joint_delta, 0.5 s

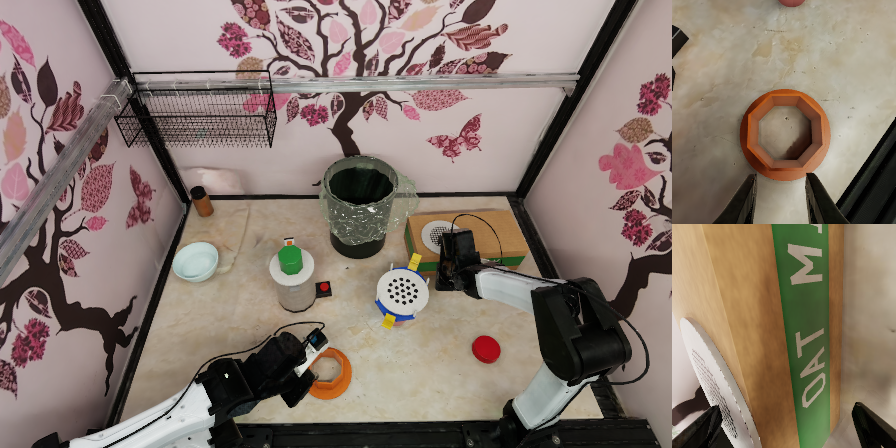R joints 13 99 51 0 13 104, 429 -240 81, 70 -6 -71, -71 8 -70, 91. L joints -55 43 24 -34 -2 -4, 134 126 95, 38 -46 -80, -77 -64 0, 36. Camera -132 62 905, 65 0 -76, -2 -100 -1

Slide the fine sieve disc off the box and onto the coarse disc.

R511465465458506514501 L500500500500500500499
